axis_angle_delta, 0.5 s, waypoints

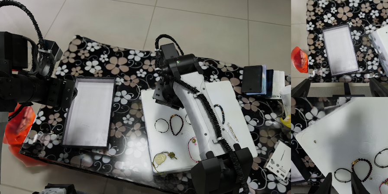R 373 -26 167, 8 5 -100, -10 -99 -6, 31. L 274 274 322, 49 1 -87, -1 -100 -2, 94. Camera 63 -19 812, 44 10 -89, 22 -97 0

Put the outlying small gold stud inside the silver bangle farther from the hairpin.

right position: 3.9 5.2 -2.4; rotation: 0.00 -0.21 0.98 6.5; gripper: 3.2
left position: 0.0 0.0 0.0; gripper: 9.4
